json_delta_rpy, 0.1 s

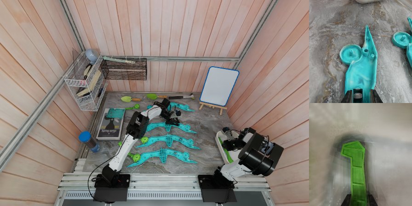R 223 -439 17, 30 14 -94, 25 -97 -6, 17. L 385 -123 41, -31 -81 -50, -94 33 5, 21. Camera -128 67 886, 65 -1 -76, 0 -100 1

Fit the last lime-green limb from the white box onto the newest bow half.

{"right": {"position": {"x": -1.9, "y": 1.0, "z": 11.6}, "rotation": {"roll": 0.3, "pitch": 0.4, "yaw": 0.0}, "grip": 0.00}, "left": {"position": {"x": 3.9, "y": 13.8, "z": 1.8}, "rotation": {"roll": 1.3, "pitch": -0.6, "yaw": 0.3}, "grip": 0.24}}
